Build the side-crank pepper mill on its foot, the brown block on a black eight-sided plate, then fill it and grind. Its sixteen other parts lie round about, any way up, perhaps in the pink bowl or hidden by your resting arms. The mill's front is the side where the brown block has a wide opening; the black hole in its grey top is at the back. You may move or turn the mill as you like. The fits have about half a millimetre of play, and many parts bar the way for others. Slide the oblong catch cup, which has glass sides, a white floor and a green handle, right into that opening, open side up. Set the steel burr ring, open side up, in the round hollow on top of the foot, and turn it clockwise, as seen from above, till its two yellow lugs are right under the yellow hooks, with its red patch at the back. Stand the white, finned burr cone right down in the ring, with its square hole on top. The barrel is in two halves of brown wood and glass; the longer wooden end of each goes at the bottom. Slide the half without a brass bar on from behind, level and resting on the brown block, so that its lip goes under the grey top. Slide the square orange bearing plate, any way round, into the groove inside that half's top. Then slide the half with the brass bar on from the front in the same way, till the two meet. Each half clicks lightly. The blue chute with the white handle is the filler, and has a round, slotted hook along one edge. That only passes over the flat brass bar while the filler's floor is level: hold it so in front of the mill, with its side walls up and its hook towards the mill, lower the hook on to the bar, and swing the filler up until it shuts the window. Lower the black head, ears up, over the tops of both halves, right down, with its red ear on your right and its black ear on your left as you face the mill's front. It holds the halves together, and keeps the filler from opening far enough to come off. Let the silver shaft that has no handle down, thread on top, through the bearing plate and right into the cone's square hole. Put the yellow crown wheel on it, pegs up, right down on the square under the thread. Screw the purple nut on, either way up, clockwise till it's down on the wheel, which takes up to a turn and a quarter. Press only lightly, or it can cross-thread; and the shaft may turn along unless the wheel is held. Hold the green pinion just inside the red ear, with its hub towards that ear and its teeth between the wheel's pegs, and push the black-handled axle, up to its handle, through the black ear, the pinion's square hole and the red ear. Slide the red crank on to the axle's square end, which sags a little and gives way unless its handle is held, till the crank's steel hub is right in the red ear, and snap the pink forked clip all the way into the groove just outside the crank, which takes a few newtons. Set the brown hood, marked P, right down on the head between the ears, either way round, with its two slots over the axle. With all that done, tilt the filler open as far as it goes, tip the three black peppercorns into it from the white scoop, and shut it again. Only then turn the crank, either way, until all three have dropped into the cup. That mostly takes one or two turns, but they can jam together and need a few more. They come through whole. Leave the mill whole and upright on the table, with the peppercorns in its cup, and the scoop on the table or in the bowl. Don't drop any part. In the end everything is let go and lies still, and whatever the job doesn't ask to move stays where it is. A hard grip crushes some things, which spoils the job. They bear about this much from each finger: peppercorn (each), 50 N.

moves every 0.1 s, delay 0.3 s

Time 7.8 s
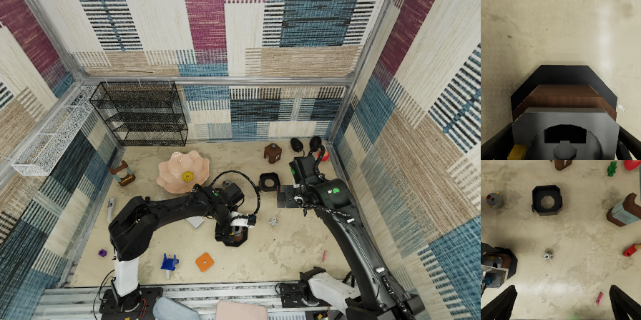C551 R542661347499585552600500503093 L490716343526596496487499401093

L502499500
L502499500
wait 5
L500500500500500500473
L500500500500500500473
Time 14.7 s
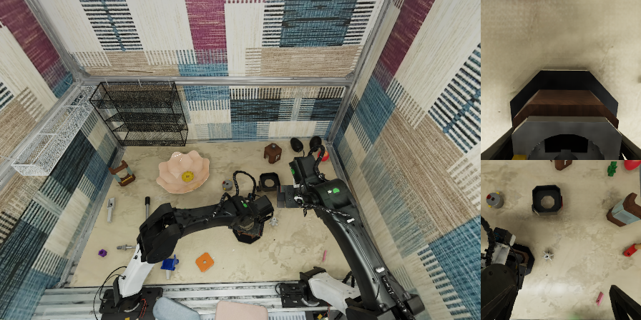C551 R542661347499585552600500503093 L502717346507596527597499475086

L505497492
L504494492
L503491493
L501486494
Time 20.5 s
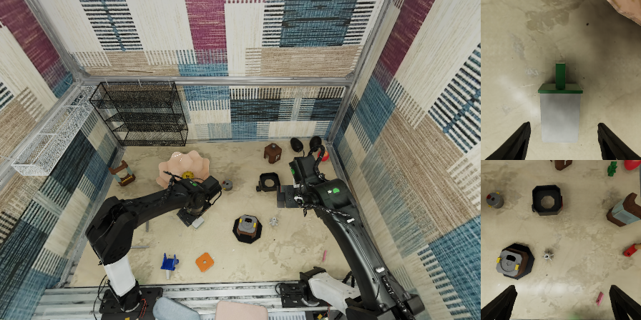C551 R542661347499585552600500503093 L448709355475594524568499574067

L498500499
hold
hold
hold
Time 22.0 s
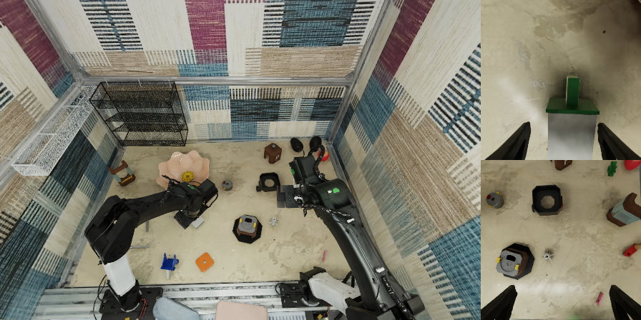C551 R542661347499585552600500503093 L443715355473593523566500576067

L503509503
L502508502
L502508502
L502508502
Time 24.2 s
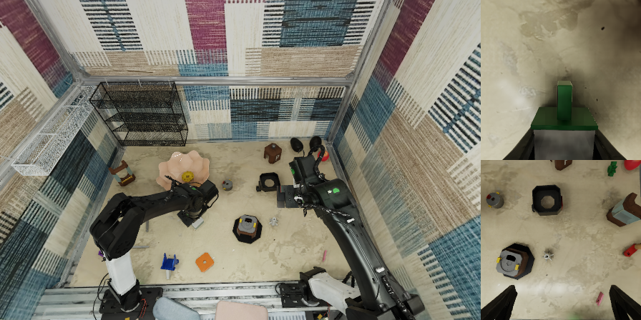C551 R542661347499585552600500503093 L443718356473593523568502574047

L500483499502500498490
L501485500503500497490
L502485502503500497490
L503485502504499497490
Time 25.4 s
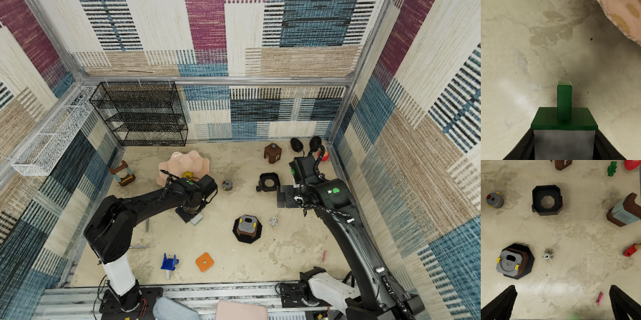C551 R542661347499585552600500503093 L444711357473593524568501573047

R470498507492506523460 L511480502517519503490
R456494510489508534475 L515471503525529506490
R444488510485510543484 L517466506530534507490
R439485509482511547500 L518463512533536508490
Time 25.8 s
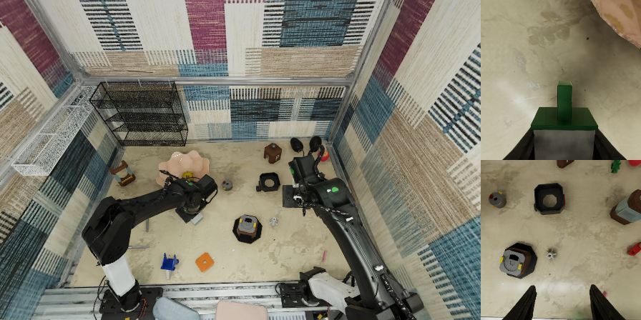C551 R540662347496586550600504501049 L445709356475593528570498571047

R437479507479511549500 L519461516536537509490
R438474506476511549500 L522458518538538509490
R441468504472510548500 L525454517540539509490
R443464503470508547500 L529448518541540508490
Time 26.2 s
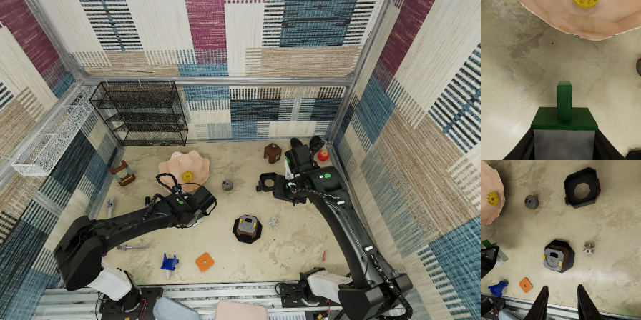C551 R525661350469586539592539488029 L449700354487582556590486542047

R449461501468505544500 L531445517542540507490
R454460500467503542500 L532441516543540506490
R461457499466501539500 L534441513542541505490
R465456498466499537500 L534440510541541504490
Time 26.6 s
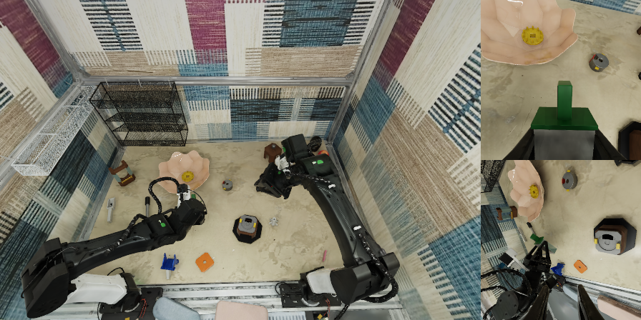C551 R509654352437574524565567465029 L453690356510560579599485499047

R472458498468498533500 L536437506542543504490
R477461497471496529500 L538435501544545503490
R478470496478496522500 L539434496544546503490
R477477496484496517500 L538435492545547503490
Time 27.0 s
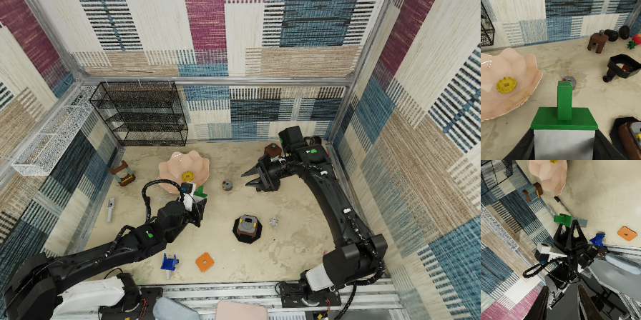C551 R498645353415552507538570440029 L459679360539536585591498459047

R479485496490496511500 L537441488543546504490
R481492496493496507500 L536442487541544503490
R488493497496497505500 L533442484539540501490
R493496498498498504500 L528445483537537500490
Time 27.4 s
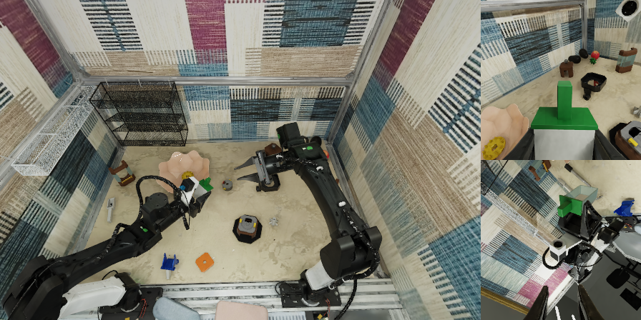C551 R492638354406535498525563426029 L466667363568514572569518430047

R496498498498498503500 L522455483533532500490
R496497497498498503500 L518463485529528501490
R497495496499498503500 L514472486524522500490
R497496496499497503500 L510478488520517500490
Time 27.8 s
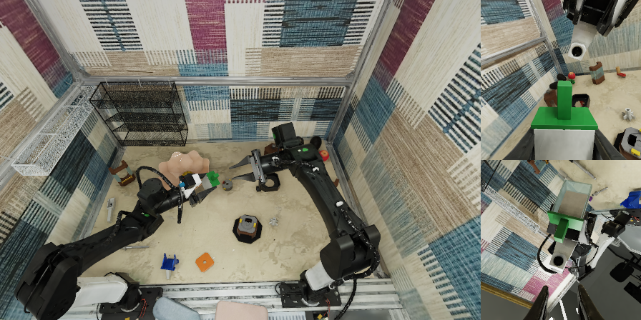C551 R489637354405532496524561424029 L474654363589500545542540418047

R497497495499498502500 L506486491515511499490
R498497496 L504490494512507499490
R499499498 L503492497510504498490
L502492499509503498490
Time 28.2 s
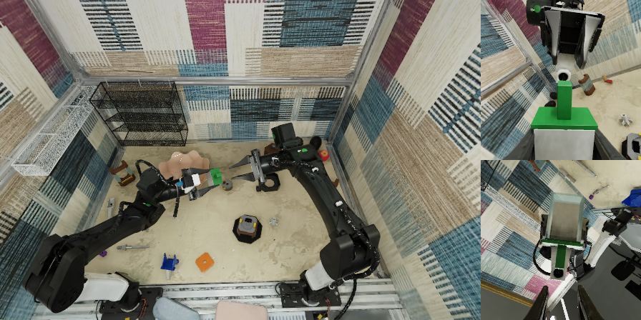C551 R488636354405530495523560424029 L478647360596495527525553419047

L502492500508502498490
L502492500508502498490
L501491500507501498490
L500492500506501498490
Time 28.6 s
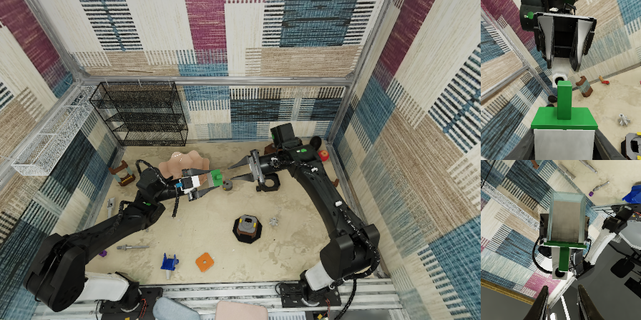C551 R488636353405529494523560424029 L479647359597495523522555419047

L500493499504500498490
L500496500
hold
hold
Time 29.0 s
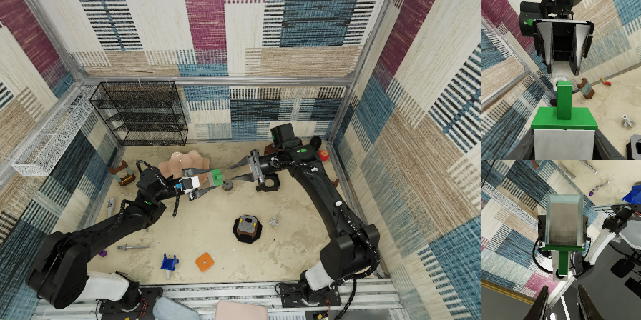C551 R488636353405529494523560423029 L479645359597492521522559422047

L500502500
L500502500
L500502500
L500502500
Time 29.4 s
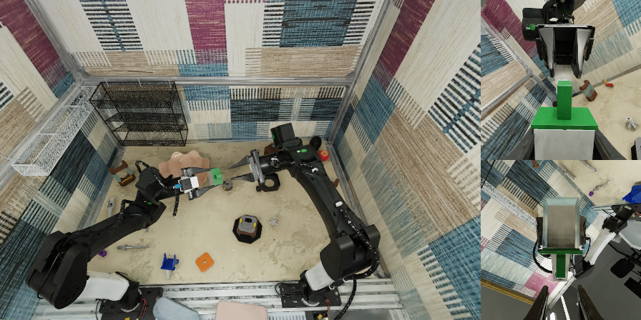C551 R488636353404529494523560424029 L479644359597491521522560423047

L500502500
L500502500
L500502500
L500502500
R497501500 L500502500
R494501499501500500500
R487502497
R480502497
R477503498
R477503502502501500500
R483502505502502500500
R487501506502502500500
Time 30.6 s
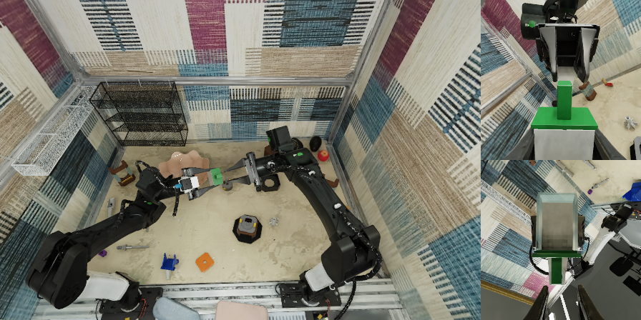C551 R484637351405529492525560424029 L479645359597491521522560423047

R492501506502503500500
R495501505
R497501505
R498499503
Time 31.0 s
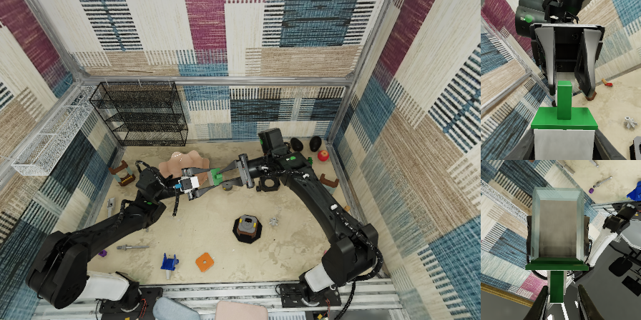C551 R479638350404528492525561424029 L479645359597491521522560423047

R498499503
R498499502
R498499502
hold
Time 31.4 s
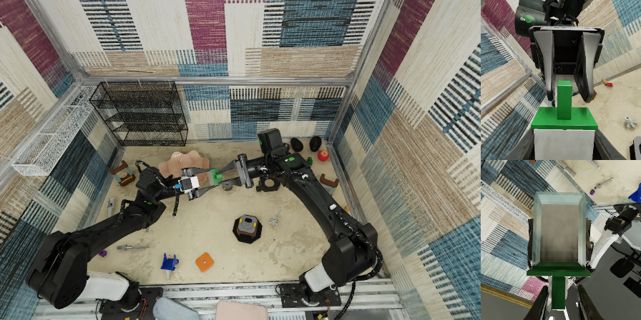C551 R478638351404529493524561424029 L479645359597491521522560423047

hold
hold
hold
hold
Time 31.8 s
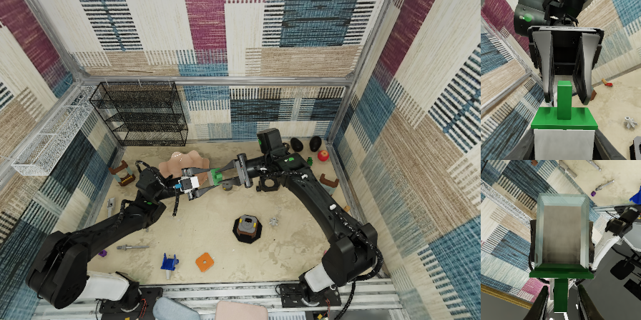C551 R478638352404529494523561424029 L479645359597491521522560423047

R499499500500499500471
R499500500500499500471
R499500500500499500489
R499500499500499500489
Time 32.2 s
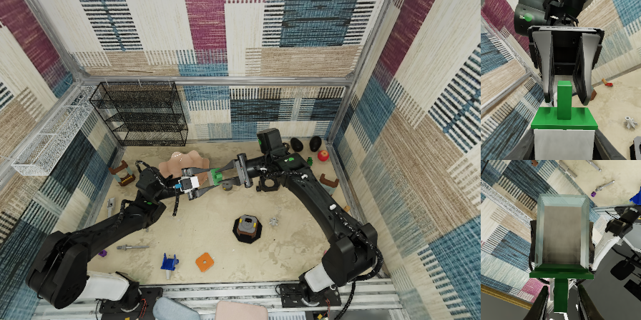C551 R478638352404529494523562425012 L479645359597491521522560423047

R499500499500499500489 L500500501500500500519
L500500501500500500519
L500500500500500500514
hold
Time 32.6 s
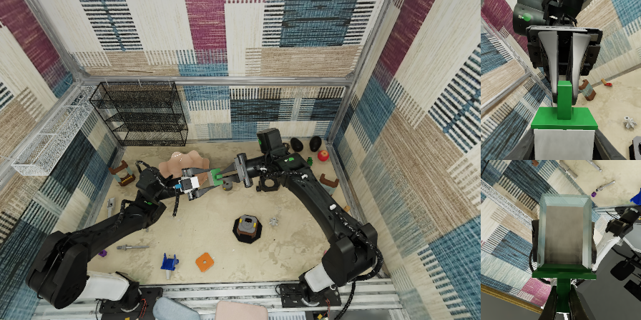C551 R478638352404529494523561425012 L479645359597491521522560423049

hold
hold
L496500499
L492501498
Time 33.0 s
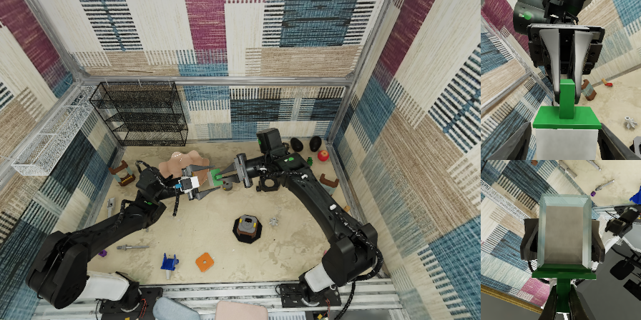C551 R478638351405529494524561425012 L479645359597491521522560423065

L483502495
L476502491
L474499487
L476498486502504500500
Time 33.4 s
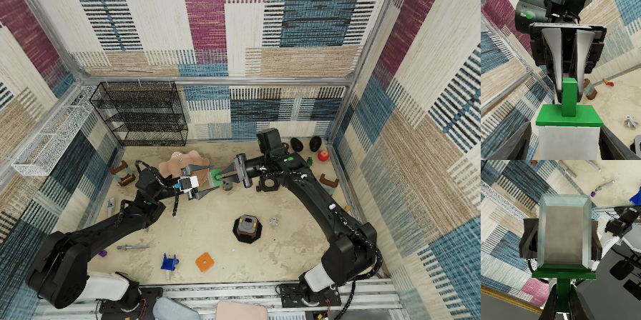C551 R478638351405529494524561425012 L477645360597491523523559423065

L486498488502504500500
L494500490501504500500
L500500492500504500500
L501500493500503500500
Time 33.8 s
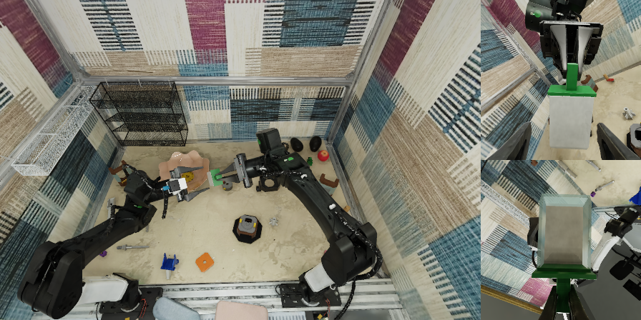C551 R478638351405529494524561425012 L469646359596491525525560424065

L500499494
L500500495
L500500496
L500500497
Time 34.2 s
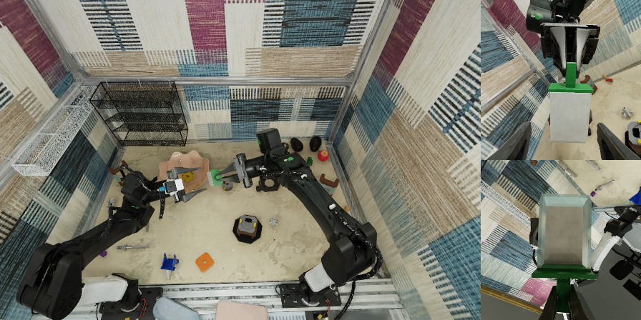C551 R478638351405529494524561425012 L468646358597491524524560423065

hold
hold
hold
hold
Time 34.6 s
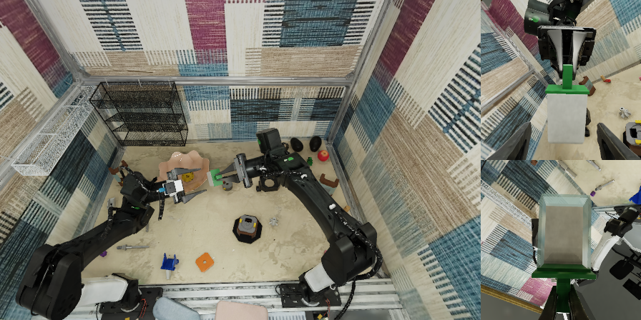C551 R478638351405529493524561425012 L468646357597491522523560423065

hold
R502507495503500496490 L497502496497500501468
R504514489505499491490 L493504491495499502468
R510530473511498480490 L484510477488499503460
R514543460517498471490 L476516467482498505466
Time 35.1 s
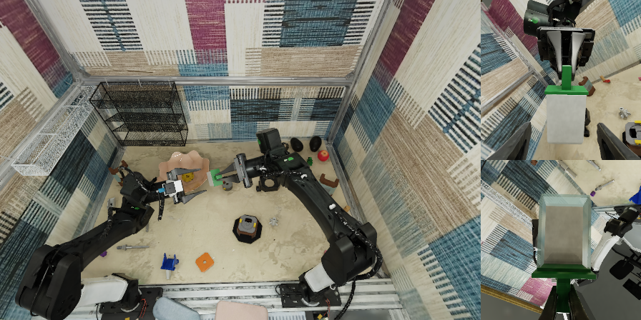C551 R478638351405529493524562425012 L468646357597491522523560423058

R520553449522498464490 L467523456474497507478
R527560445525498459490 L464529450468497509500
R532570446526499455490 L467536454463497509500
R535576451527500452490 L472543459459498510500
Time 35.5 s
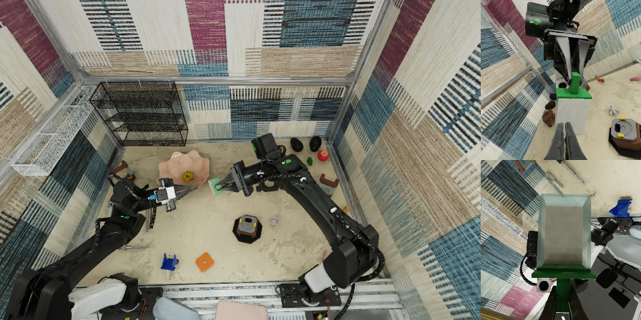C551 R478645343411544493537565433012 L462646348597494524524555420001

R537576457528502451490 L482551475453499510500
R539572464530504452490 L490550486450498511500
R540567472531506455490 L497545494451498511500
R541564477532508457490 L500543499452497511500
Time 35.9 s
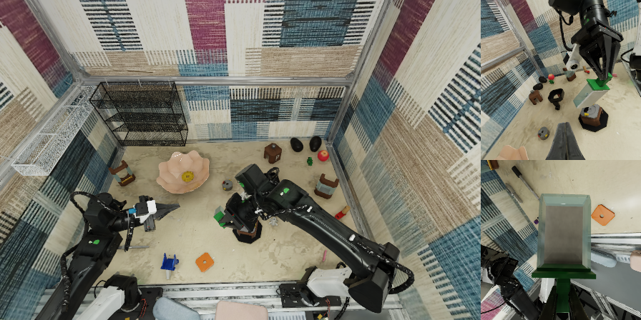C551 R482666317438579500571556459012 L449653335594511531527530408000

R537565494531509461490 L501542502453496513500
R531567508530510465490 L501540504453495513500
R525563522527509472490 L506540507455494513500
R518554527525507478490 L512540508457493513500
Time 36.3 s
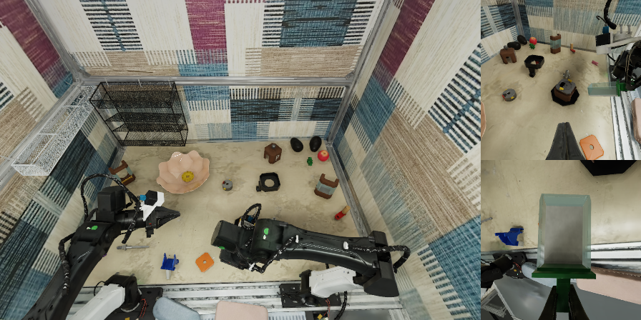C551 R487683302468594515591535477012 L448665336592532524528491404000

R512539525521504485490 L525542510463494511500
R509530522518503489490 L534542515469494510500
R510522519516502491490 L544543521473494509500
R511518517514502491490 L550543528477493508500
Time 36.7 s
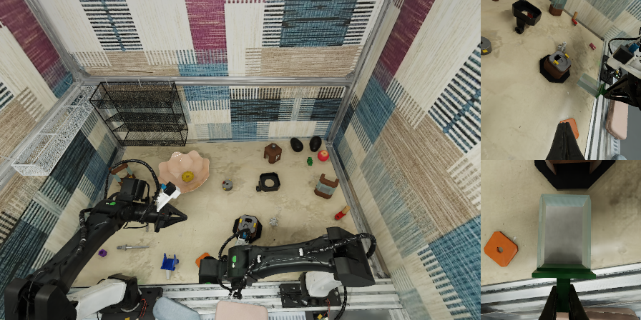C551 R492706303498594534597509479012 L453681338585553506536450421000

R513517516513501491490 L552540532479492507500
R514516515513501490490 L551538532481492506500
R516513514512501491490 L548534530483492505500
R516509513511501491490 L547533527484493504500
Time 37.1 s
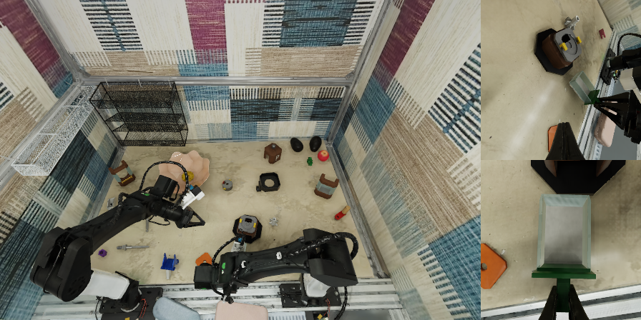C551 R491713305502592539598507479012 L465696341579561491543435438000

R517504512510501493490 L539528519488495503500
R517501512510501493490 L533523513491496502500
R518500511510501493490 L523516507495498501500
R519500511509501493490 L517511504
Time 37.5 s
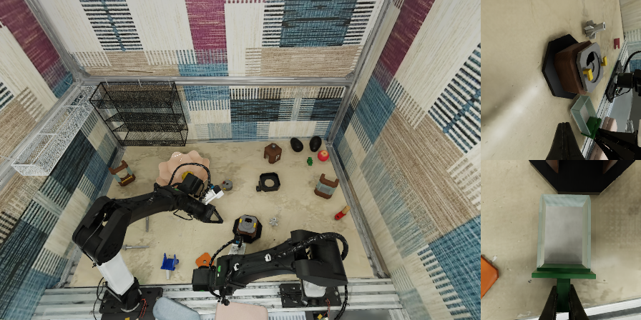C551 R490717307505591542598504479012 L481710348575564483552427456000

R519500510509501493490 L511507504
R519500510509501493490 L507505504
R517499509508501493490 L505505503
R512497508506501495490 L504505502
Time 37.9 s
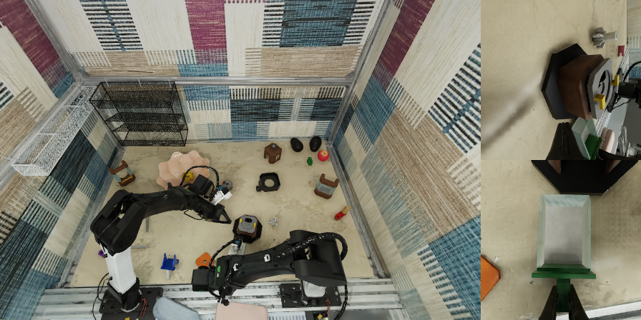C551 R490717307505590543598505479012 L486713349575563482553425460000

R509497506504500496490 L504505502
R506498504503500497490 L504505502
R504499502 L503505501
L501503500
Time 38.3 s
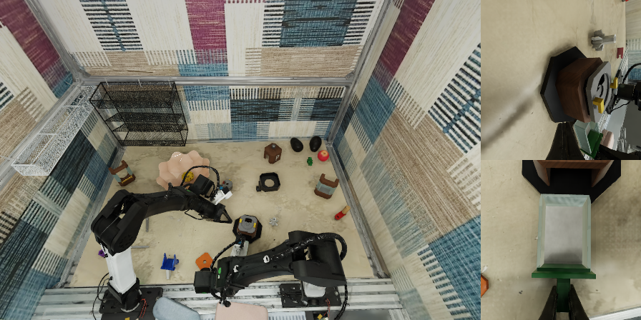C551 R494717309509587548598502479012 L487713349576563483553425460000

hold
hold
R499501499
R499501499
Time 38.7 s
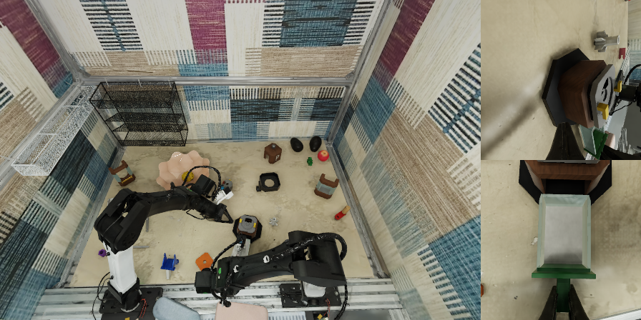C551 R495717310511586550598500479012 L488715350575563482553425460000

L499501498
hold
hold
hold
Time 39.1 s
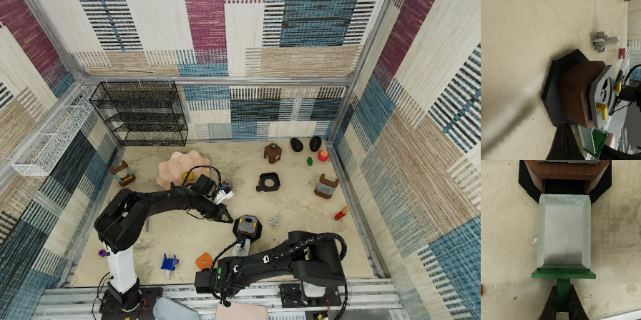C551 R495717310511586550598500479012 L488714350575563482553425460000

hold
R500500502 L504504499
R500499506499501501490 L508508498
R501499508 L513512498500499500500
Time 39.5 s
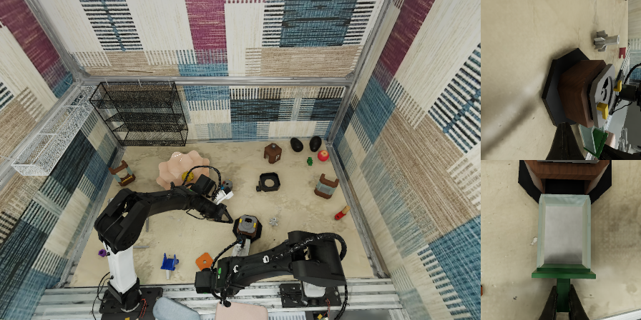C551 R495717310511586550598500479012 L488715350575564482553426460000

R501499508 L516514499
R500499506 L511514501500497501500
R498499504 L504514501499496502500
R497502503 L498513502499496503500
R498504503 L496512501498496503500
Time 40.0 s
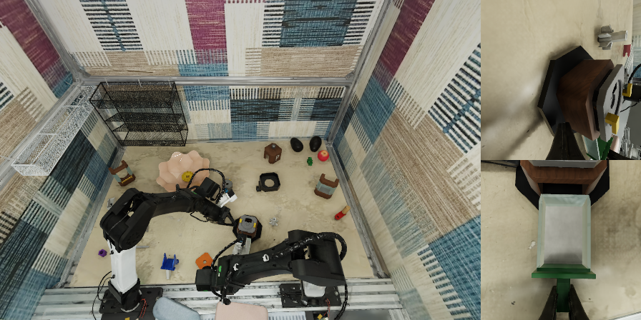C551 R496717311512586550598499478012 L491718348574564480553426459000

R498504504 L495512499498496503500
R498502504 L495512499498497503500
R498501507 L495512498498497503500
R499501509 L494512498497497503500
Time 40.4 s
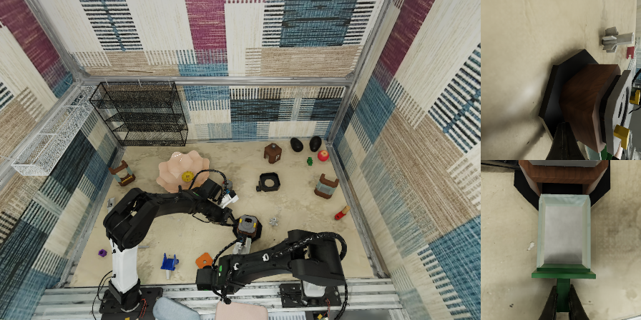C551 R496718311512586550598499478012 L492720348574565482554427459000

R500501513 L494512498497497503500
R501501514 L494512498497497504500
R501500513 L494511498497497504500
R501500512 L494511497497498504500
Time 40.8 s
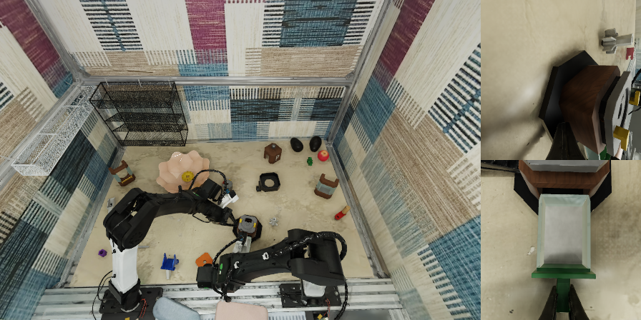C551 R496718314512585551597499478012 L493720348574564482554426459000

R501500507 L494511497498499504500
R500500504 L494510497498499504500
L494510497498499504500
L494511497498499504500
